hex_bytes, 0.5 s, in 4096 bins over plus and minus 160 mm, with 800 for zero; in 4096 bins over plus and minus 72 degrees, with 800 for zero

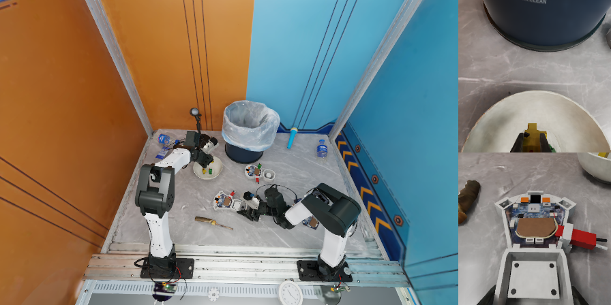R 66 847 371, -86 44 27, 30 1 95, 54. L -86 781 600, 46 77 43, 69 -1 -73, 12. Camera 865, 1 77 64, 100 -1 0

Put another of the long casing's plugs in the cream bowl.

800800800800800800DCF80278484281381E7E5FFF
